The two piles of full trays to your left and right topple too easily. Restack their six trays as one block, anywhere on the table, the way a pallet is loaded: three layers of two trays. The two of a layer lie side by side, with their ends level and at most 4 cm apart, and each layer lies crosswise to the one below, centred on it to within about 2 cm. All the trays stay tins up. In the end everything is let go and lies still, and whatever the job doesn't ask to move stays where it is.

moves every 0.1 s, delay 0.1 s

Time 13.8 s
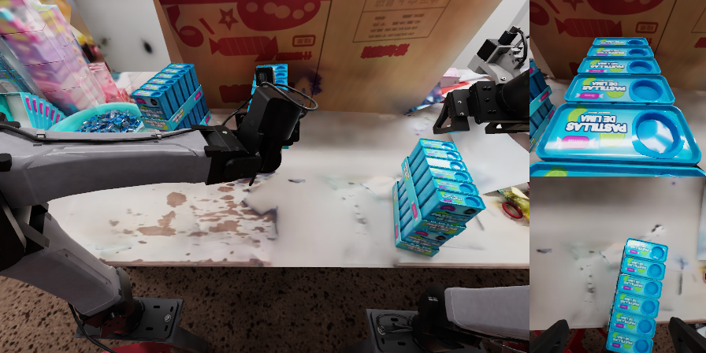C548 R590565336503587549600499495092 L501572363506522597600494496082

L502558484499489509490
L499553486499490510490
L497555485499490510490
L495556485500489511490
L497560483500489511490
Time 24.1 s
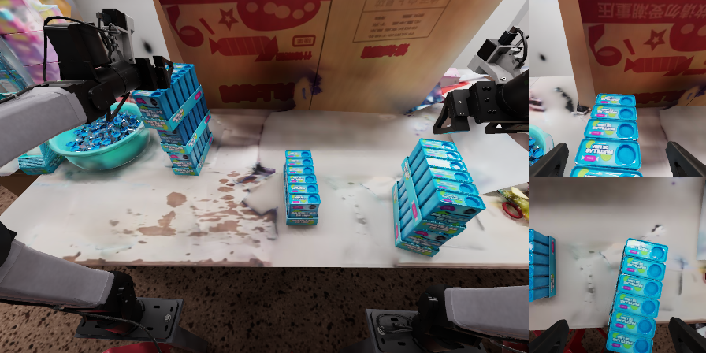C548 R590565336503587549600499495092 L428554395516516597599498484091

L505502501501509501500
L504503501500508501500
L502505502500508501500
L502506502499507501500
L503505502500507500500
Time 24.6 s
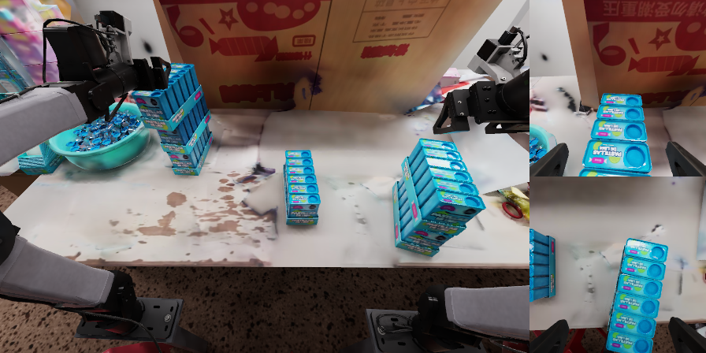C548 R590565336503587549600499495092 L425555397515516598599499485091

L506503500500508500500
L506501499500508500500
L507501499500508500500
L507502499500508500500
L508502499500508500500
L508502499500509500500
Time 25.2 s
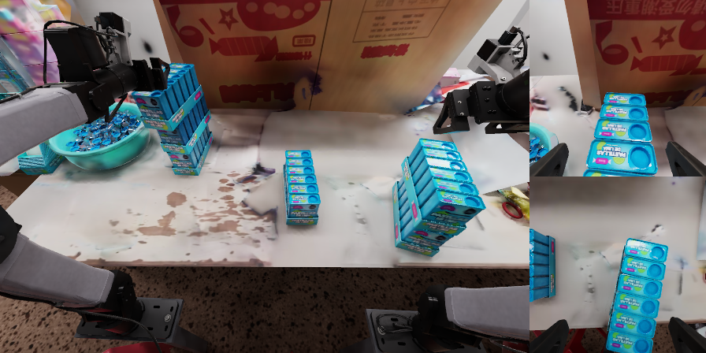C548 R590565336503587549600499495092 L425555397515516598599499486091

L508502498500508500500
L509501498500507501500
L509500498500506501500
L506501499500504500500
L504501499
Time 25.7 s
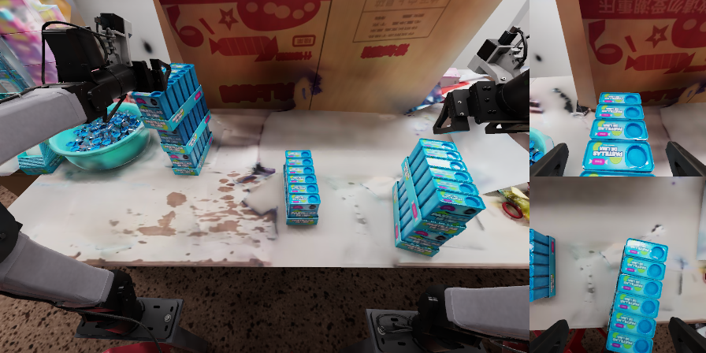C548 R590565336503587549600499495092 L426555397521516597598499479091

hold
hold
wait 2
R502497505505501499500 L497502500
R503494510510501499500 L495503500
R505494509518502498500 L495506500498499501500
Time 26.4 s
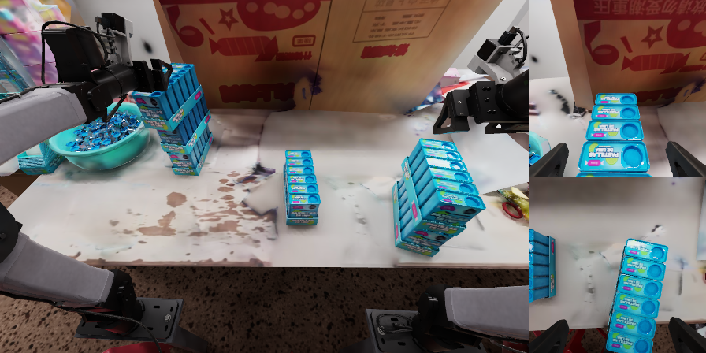C548 R590565337503587550600499495092 L427555397522515596598499478091

R507491507525504497500 L495510499
R508490501531505497500 L497518498496499501500
R507487501535506497500 L498525498494499501500
R507490501535505497500 L498533496493499502500
R506490502535505497500 L498538496492500502500
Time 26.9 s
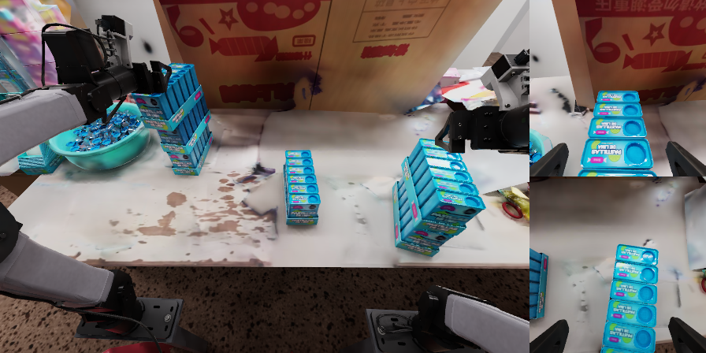C548 R593570332511570570599497487092 L426558397521518596598500479091

R507491502535505497500 L498540494491500502500
R506490501535504496500 L499538494491500502500
R506490499534504495500 L499538494491501502500
R505491497532504494500 L499540493491502502500
R504492497528503495500 L498538494491502501500
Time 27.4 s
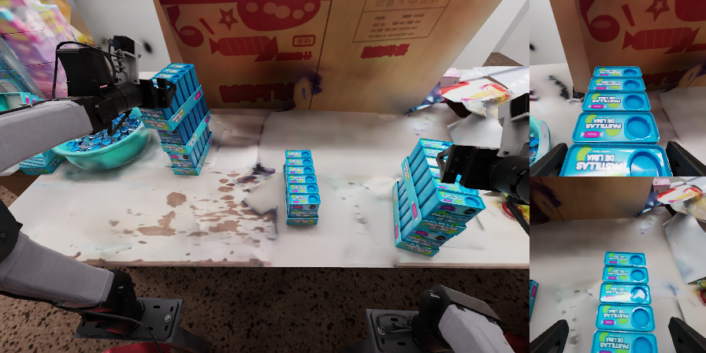C548 R595577328521543588597498477092 L426569395522526594597500478091

R504493497524502495500 L496536495492501501500
R503494500517501497500 L497526496494501501500
R500495500512500498500 L498520496495500500500
R498490502510499498500 L499514497496500500500
R499488502508499499500 L499513497497500500500
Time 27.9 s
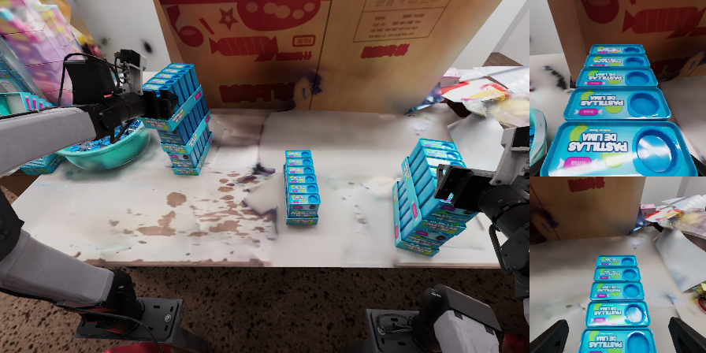C548 R597581325526530592596499473092 L425574395522530593597500477091

R499487502507499499500 L499513497497500500500
R499488502507499499500 L499513497496500500500
R499488502506499499500 L499514496496500500471
R499488502506499499500 L499515496495500500471
R499490502505499499500 L501505495494500500482
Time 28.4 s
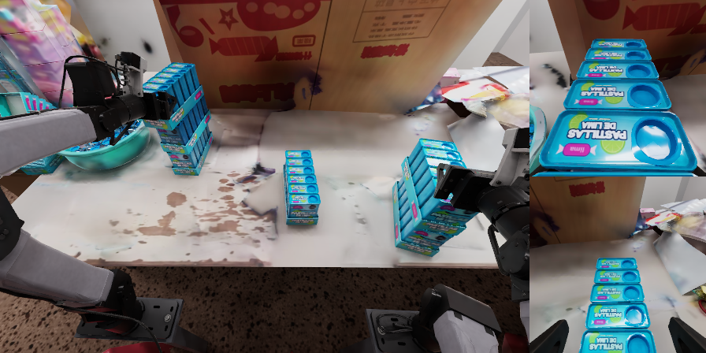C548 R597580326526527593596500473092 L425576394522531593597500477081

R499493501504499499500 L501496494492500500482
R499496501 L501496494492500500482
L501489495494500500490
L501486496497500499490
R500502500 L501483497
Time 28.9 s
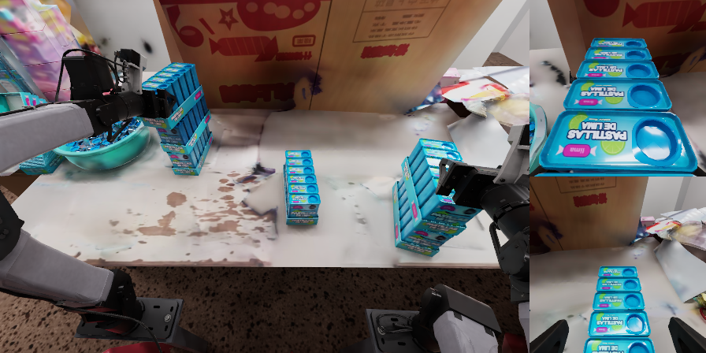C548 R597577326525523594597500474092 L425575394522534591597499477081

R500502500 L500481498500500499490
R500502500 L501479498
L500477499
L500474500503500499490
L500472500504500499490
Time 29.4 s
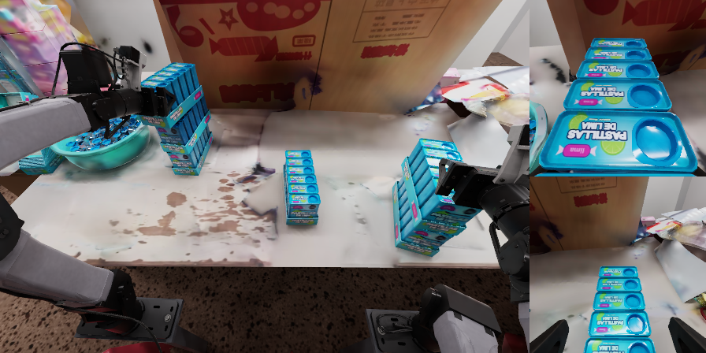C548 R596578326525523594597500474092 L425574394522537590597499476081

L500471501505500499490
L500471501505500499490
L501472501505500499490
L501472501506500499490
L501473502506500499490
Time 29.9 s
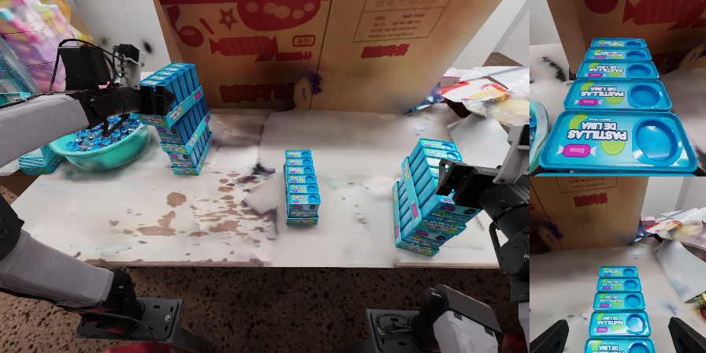C548 R596578326525523594597500474092 L425573394522538590597499476081

L501473502506500499490
L501473502506500499490
L500474502506500499490
L500475502507500499490
L500476503508500499490
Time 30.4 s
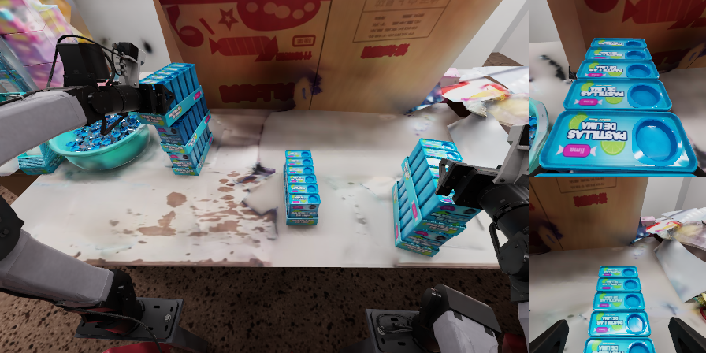C548 R597578326525523594597500474092 L425573393522539589597498477081

L501477503508500500490
L501478503508500500490
L501480503508500500490
L501483502507501501490
L501485501506501501490
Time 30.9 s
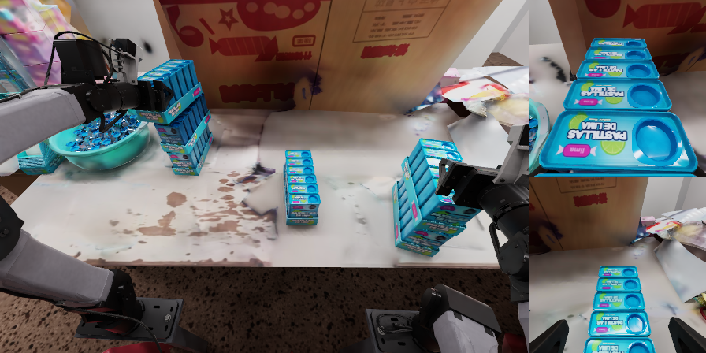C548 R597578326525523594597500474092 L425570394522537590597498477081

L501488500505501501490
L500490500504500501490
L500493499
L500495498
L500497498
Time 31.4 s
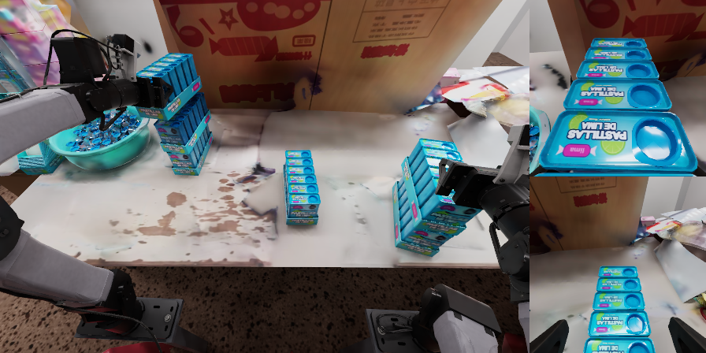C548 R597578326525523594597500474092 L425568395523533592597499477081

L500498498
hold
L500503499
L500503500
L500504500
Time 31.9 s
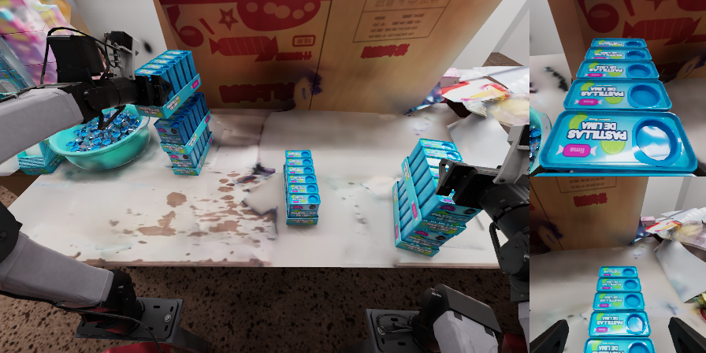C548 R597578326525523594597500474092 L425566394523532592597499477081

L500503500
L500503500
L499503500
L499503500
R500504500 L500500498499497500490
R500507500498500500500 L502496496500495500490
R501513501497500501500 L511488489501492499490
R501515501497500500500 L523482482503490499490
R501512501 L520488484502492498490
R501511501497499499500 L521497483500492497490
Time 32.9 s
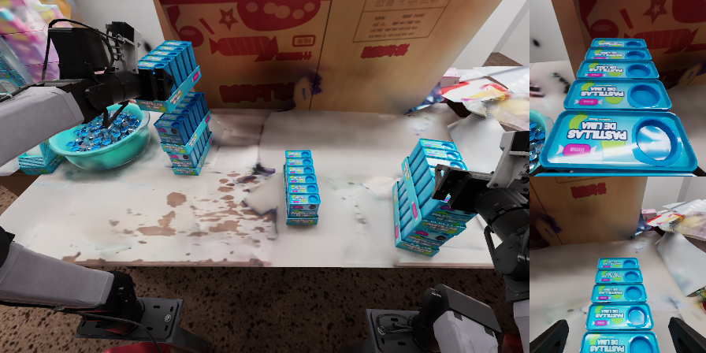C548 R597584326524528593597501474092 L433557390519525595598502480081

R500509500498499499500 L520508485499490497490
R500513501497499499500 L522514485498487498490
R499516501496499500500 L528518483499488497490
R499515501497499500500 L529516483501489497490
R499515500497499500500 L525516483503488497490
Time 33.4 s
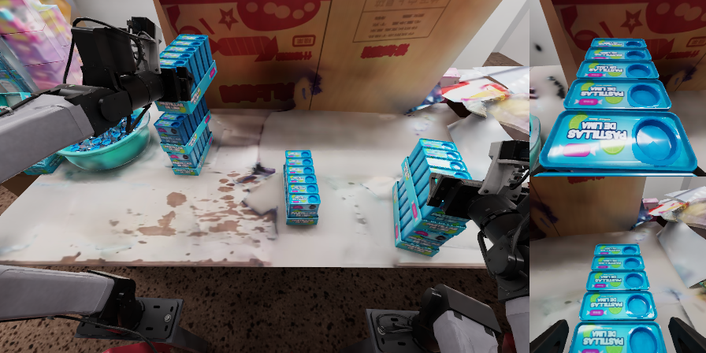C548 R597589326524532592597501474092 L448558382515524596599501484081

R500510500 L510512490503488497490
R500508500498499499500 L507516491503488497490
R500509500498499499500 L508520489503488496490
R500513500497499499500 L513526485503488497490
R500511500 L513523488502491497490
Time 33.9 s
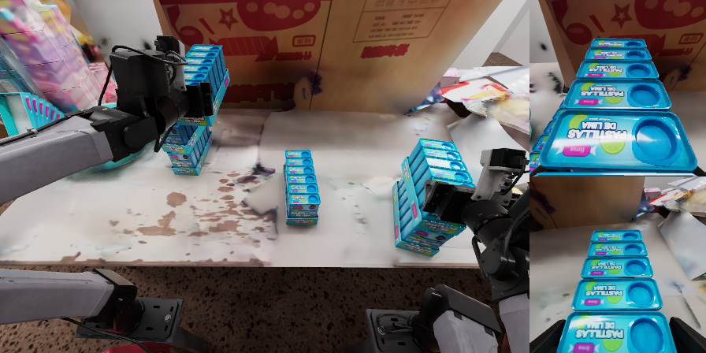C548 R597595326523537590597501475092 L458564376510521597599500490081

R500510500498500499500 L512525488501491497490
R500510499498501499500 L509527488501489497490
R500512499497501499500 L510534486501488498490
R502509499 L508535488499490499490
R501507499498501499500 L509539488498490500490
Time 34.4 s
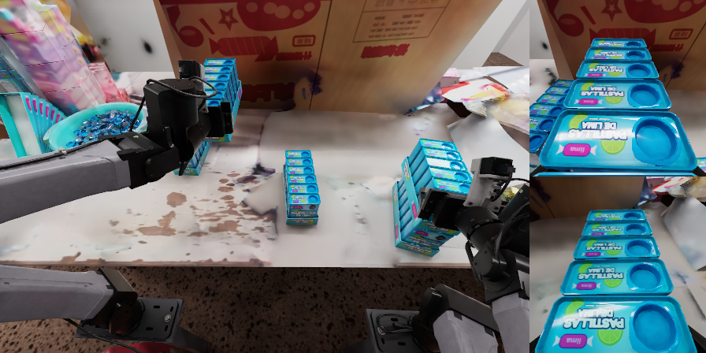C548 R597600326522540589597502475092 L466570370509519598600497492081

R501507499 L509544489498489500490
R500510499 L511552486497488502490
R500510499498501499500 L509551488495490503490
R502506499499502498500 L506552487495490504490
R504501499499503497500 L504551486496489504490
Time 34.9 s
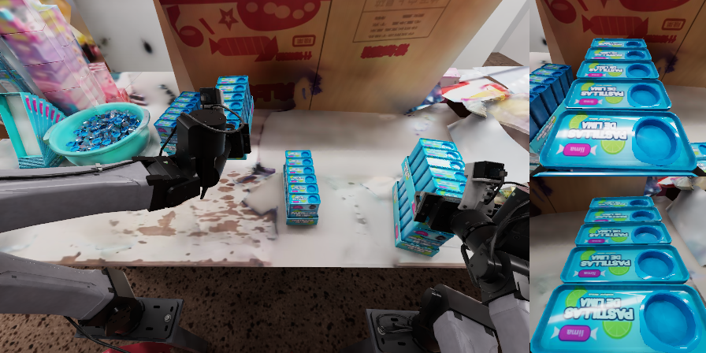C548 R595603326520542588597502476092 L476580363506518598600494494081

R504501499499503498500 L506555483496488505490
R505500499500503498500 L504552485496490506490
R505500499500503498500 L502553484496490507490
R505500499500503498500 L500554483496490508490
R505500499500503498500 L502557480496490508490
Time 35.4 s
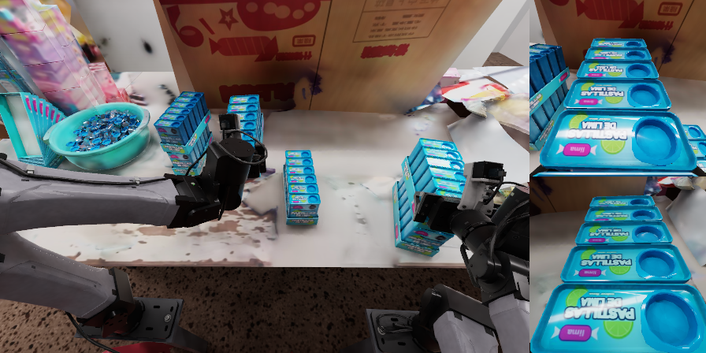C548 R596603326521543588597502476092 L483591357504519598600492498081

R504500499 L500554482496491509490
R504500499 L498555481496492511490
R503500499 L497555481496492512490
R502500499 L494551483497492512490
R501502499499501500470 L492547486497493514490
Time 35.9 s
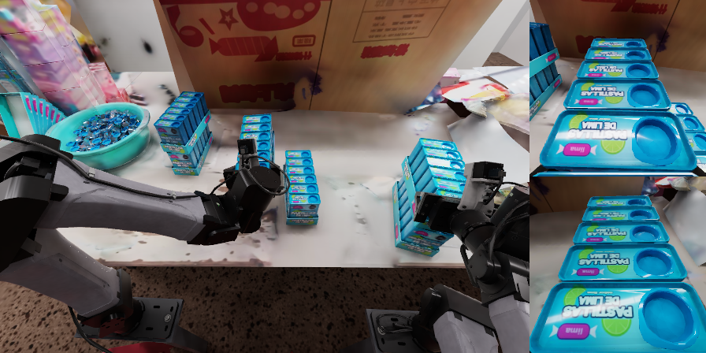C548 R596603325523542588597501475092 L493603350506522597600492496081

R500504499498500500470 L489541489497494515490
R499494498498499501482 L484533493498493514490
R498485498498499502482 L481529495499492514490
R497483498498499502482 L479527497499492513490
R497478499 L479526498499491514490
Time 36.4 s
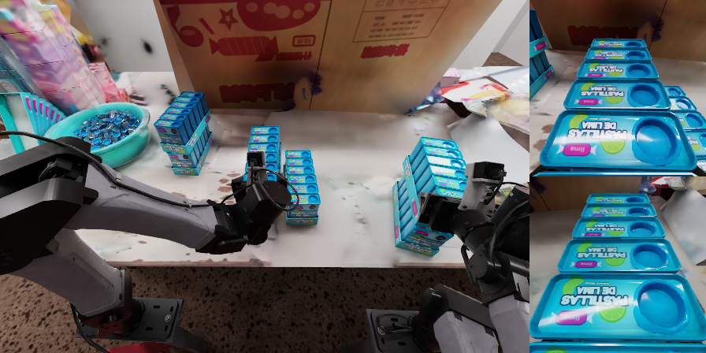C548 R597603325524544586596500473081 L495606348508523597600493494081

R497475500 L479527497499492514490
R497472501502498500490 L479527497499492514490
R497472502503498500490 L480524497499493513490
R497470503505498499490 L482517497499494511490
R497468504506498499490 L485510498499495509490
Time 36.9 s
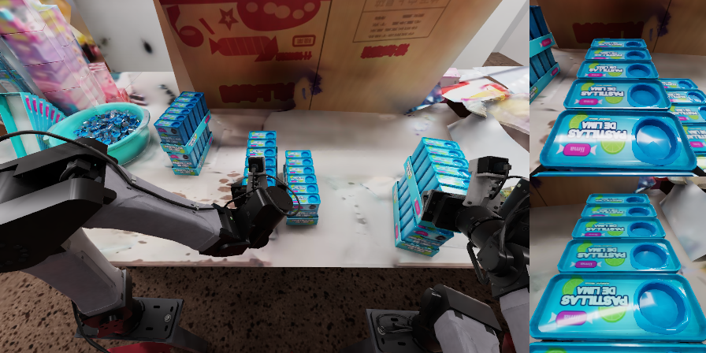C548 R597601324524548584596500473081 L492611348502524597600499498081

R498466504507498498490 L489506499499496506490
R498464505507498498490 L493505499499498505490
R498464505508498498490 L496503499499499503490
R498465506508498498490 L498502500
R498466506509497497490
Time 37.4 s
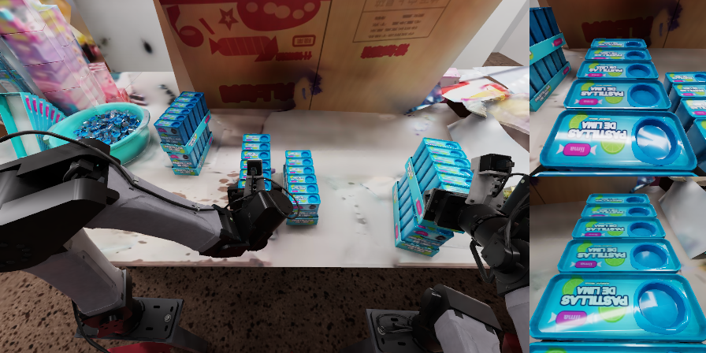C548 R597600324524550583596500472081 L490613347497525597600504502081

R498466506509497497490
R498466506509497497490
R497466507509497497490
R497467507509497497490
R499469508510497497490
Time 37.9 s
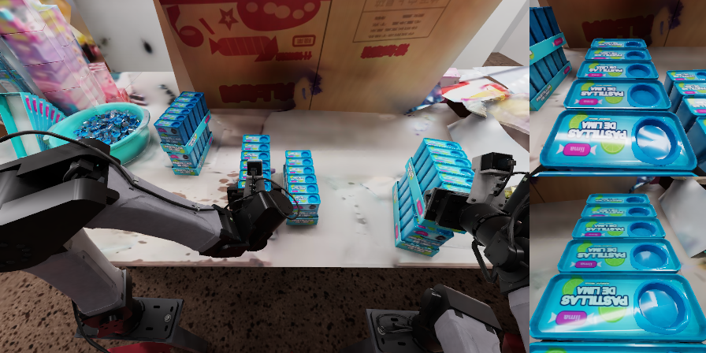C548 R597599323524551582596500472081 L490613347497525597600505502081

R499471508510498497490
R499477508509498497490
R498483507508497498490
R499486506507498498490
R499489505506498499490
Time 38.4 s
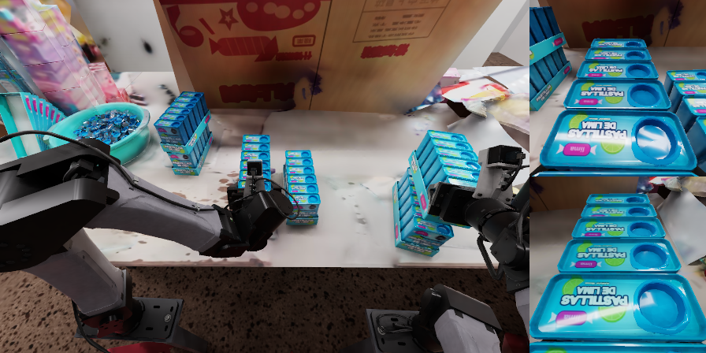C548 R597595324524547585596500473081 L490613347497525597600505502081

R500493504504499499490
R501496502
hold
hold
R501502499
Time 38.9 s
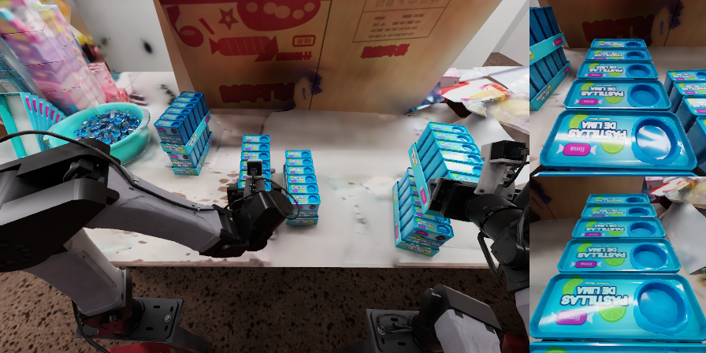C548 R597592326523543587597500474081 L490613347497525597600505502081

R500503499
R500502499
R500502499
R500503499
R500502499
R500502499
R500503499
R500502499 L503504499499501497490
R500501500 L505507499498502494490
L509515498496503494490
L513523498495505495490
L515527497494505496490
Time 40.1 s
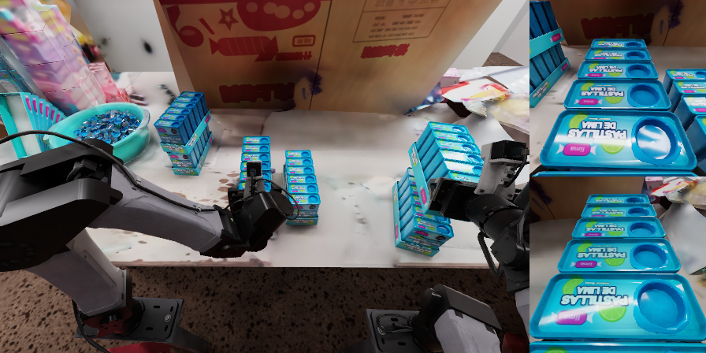C548 R597592326523543587597500474081 L490616347499527596600502501081

L516526496494505497490
L513520497496503496490
L510515497497502496490
L508509499499501496490
L507507499499501498490
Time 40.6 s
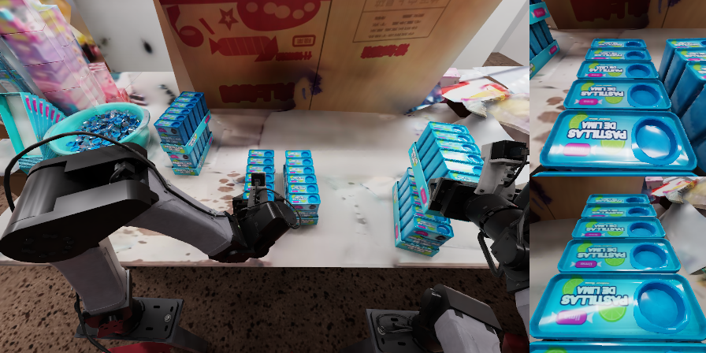C548 R597592326523543587597500474081 L492625346501532595600502499081

R497498501500498500490 L507507499
R492497503500495500490 L506506499
R484492507501489499490 L506505499498502500490
R475488510501483499490 L506505499498502501490
R467483513502477499490 L506505499498503501490
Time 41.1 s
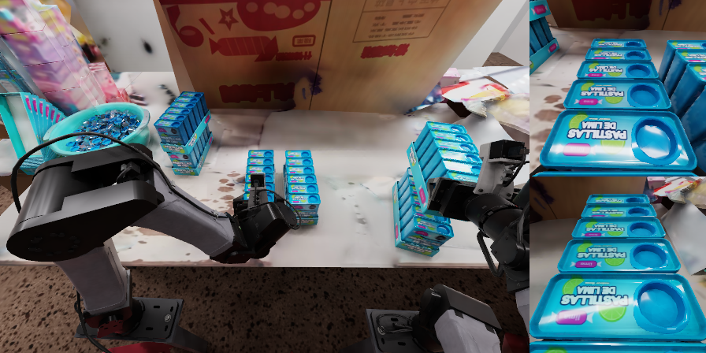C548 R595592327519543588598501478081 L492625346500532595600500500081

R462481514502474499490 L506505499498503501490
R459482513502473499490 L504512497496504504490
R457485511502472499490 L502518495494505506490
R458487509502472499490 L501522493492506507514
R458488507502473499490 L499526491491506509511
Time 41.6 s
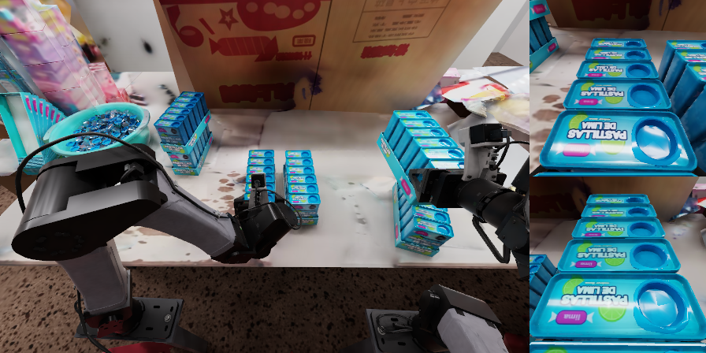C548 R583587332494542590600502506081 L493626346500532595600499500082

R458489506502473499490 L501516493492507510510
R457489504502472500490 L501504495495507510500
R461490502503474500490 L502487497498507509500
R464490501503476500490 L502473497500508508500
R466492500503477500490 L503462498502508506500
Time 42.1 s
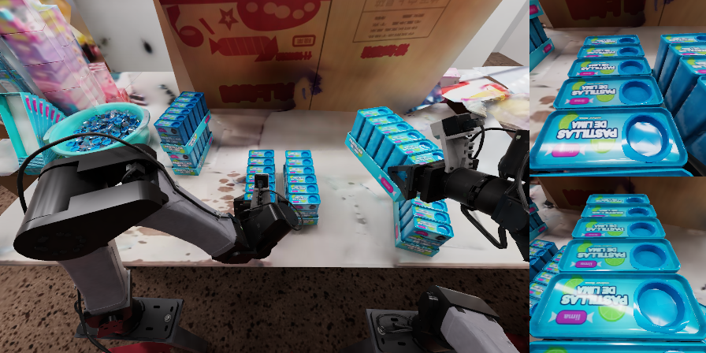C548 R572586334473543586596503529081 L494625346503532595600503496091

R465491500503477500490 L505458497502509505500
R464491499503476500490 L505459496502511506500
R468491498503478501490 L505468495501511506500
R466491498504477501490 L500471501499512506500
R463491497503475502490 L495474507498514505500
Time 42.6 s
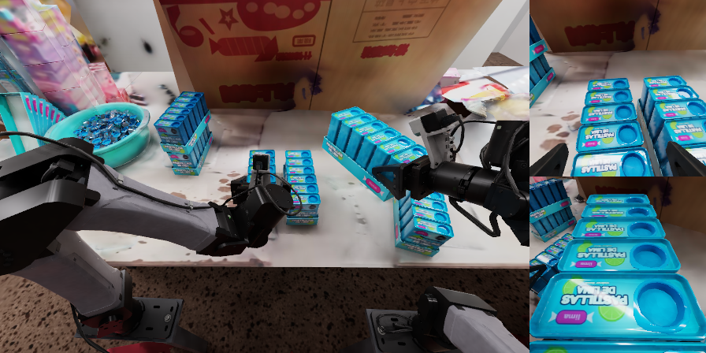C548 R562585335455544577587503549081 L496606346510524597599502489091

R461491497503474502490 L485477515497514505500
R462491496503474502490 L476483521497512505500
R466491494503476503490 L473493521496512506500
R468492493503477503490 L474501518495512506500
R468492492502478503490 L475500517496512505500
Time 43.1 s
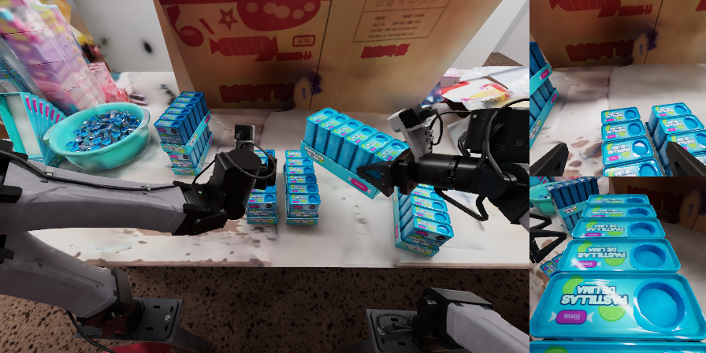C548 R552584337439544566574503567081 L486593357515523596599501484091

R468493492502478503490 L474498517496511503500
R473493491502481504490 L483502509496511504500
R474495490501481504490 L483503508497511503500
R473496489500481504490 L482502509497511503500
R470496489500478504490 L474499514497510502500
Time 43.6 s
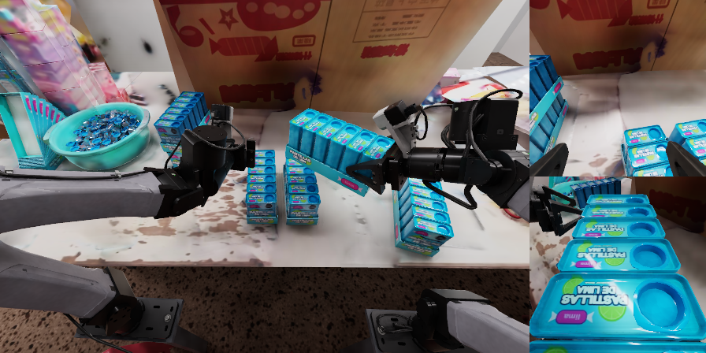C548 R545584338430543557563501577081 L475588366517521596598501482091

R474496488499481505490 L480499509497510502500
R474497487499481505490 L483498507498511502500
R473498486499480505490 L483496508498511502500
R470498486498478505490 L477492513499510501500
R474498485498480506490 L483491509499510500500
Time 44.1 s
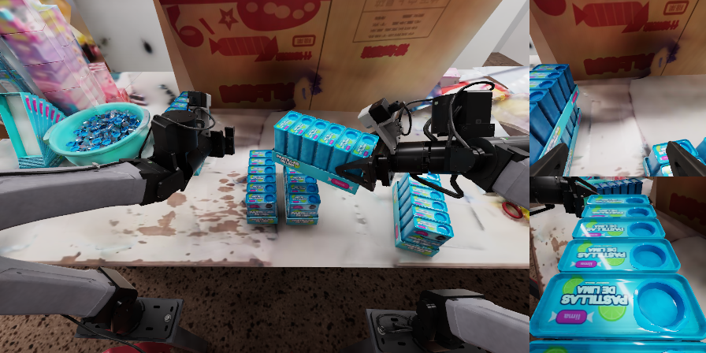C548 R539584339423543547553501585081 L463585374517520596598500483091

R475499484498480506490 L486488509500511500500
R475500483497480506490 L484487510501511500500
R472501484497478506490 L477485514502510499500
R475501483496480506490 L484489510501510500500
R477503482496481506490 L486493510501510500500
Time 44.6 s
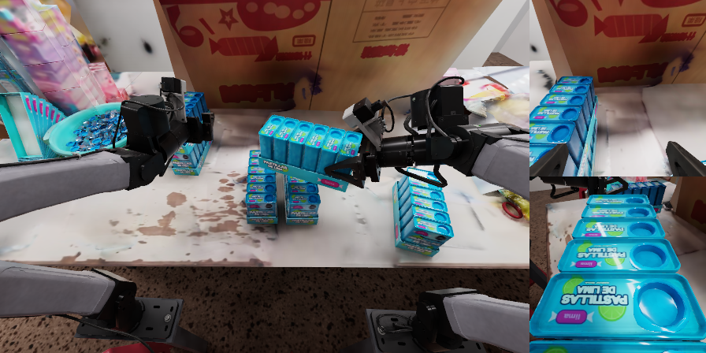C548 R533585340417543536540499592081 L450580381517517597599499483091

R477505481495481506490 L485497512501510500500
R475507481495479506490 L476500517501508500500
R478506481494481507490 L483499514501508500500
R481506480493483507490 L487499512502508501500
R484505479493485507490 L491499509502508501500
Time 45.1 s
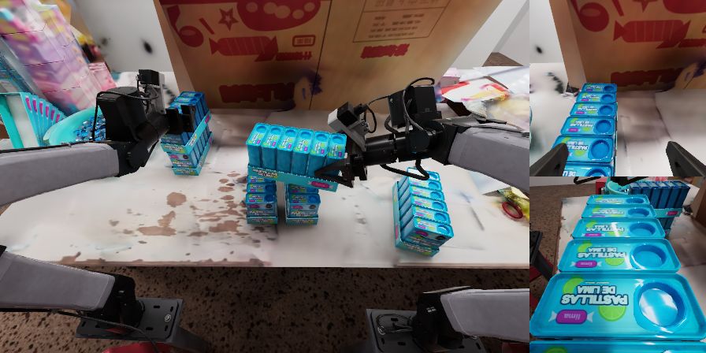C548 R527588341414544526527497596081 L437578388516516597599498484091

R485503479493485507490 L489501509502507501500
R485503479492486507490 L491502507502506501500
R487501479492487507490 L495501506502506500500
R488501478491488507490 L500499504502507500500
R489500478491488507490 L500499503501506500500
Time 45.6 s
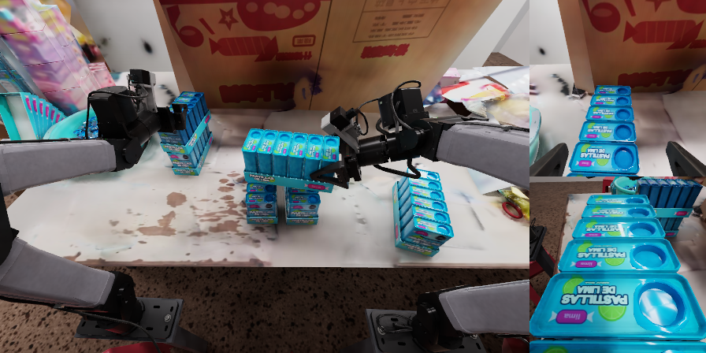C548 R525590342413544522522495597081 L430579392515515598599499485091

R489501477490489508490 L500500502501506501500
R490501477489489508490 L499502501500505501500
R490502476488490508490 L499504502500504501500
R490502477488490507490 L499505502500504501500
R490502477489490507490 L499504502500504501500
